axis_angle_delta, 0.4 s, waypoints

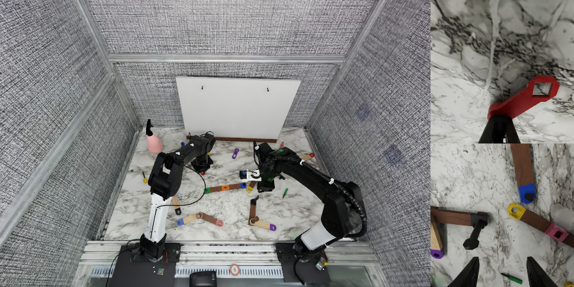R 257 -152 113, 2 13 -99, 100 -9 1, 52. L 382 125 31, 0 1 -100, 54 -84 -1, 12. Camera -124 59 886, 64 0 -77, 0 -100 0

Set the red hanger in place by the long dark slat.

right position: 0.0 0.0 0.0; rotation: -0.46 0.85 0.25 0.1; gripper: 5.2
left position: 0.1 -0.1 0.3; rotation: -0.11 -0.90 -0.42 0.5; gripper: 0.0
